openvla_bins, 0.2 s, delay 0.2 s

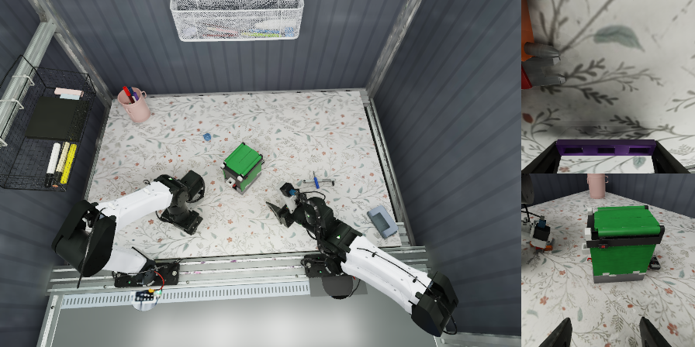R 48 78 898, -69 -40 60, 68 -65 34, 58. L -260 179 965, -7 56 82, 89 41 -20, 76. Camera 965, 0 -46 -89

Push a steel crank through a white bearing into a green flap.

128 128 128 128 128 128 158 128 128 128 128 129 128 189
